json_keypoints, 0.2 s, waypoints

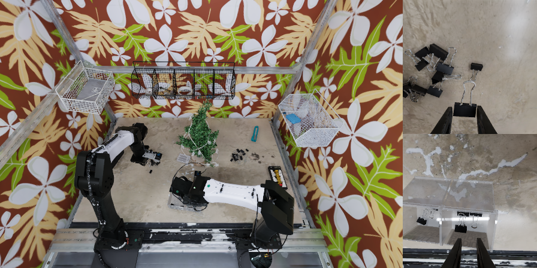R 151 -24 93, 26 6 -96, -7 -99 -8, 18. L 358 259 73, -1 0 -100, -99 15 1, 25. Camera -116 -51 891, 64 0 -77, 0 -100 0
{"right": {"points": [120.5, -31.8, 208.6, 152.7, -5.7, 94.4, 150.1, -43.2, 91.4]}, "left": {"points": [359.5, 258.6, 193.1, 335.8, 262.1, 73.4, 380.6, 255.2, 72.9]}}

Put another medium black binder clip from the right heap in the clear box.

{"right": {"points": [119.1, -53.7, 208.3, 151.3, -28.7, 94.0, 148.5, -65.6, 91.1]}, "left": {"points": [354.3, 256.8, 208.9, 336.7, 259.9, 89.2, 368.2, 255.2, 88.6]}}
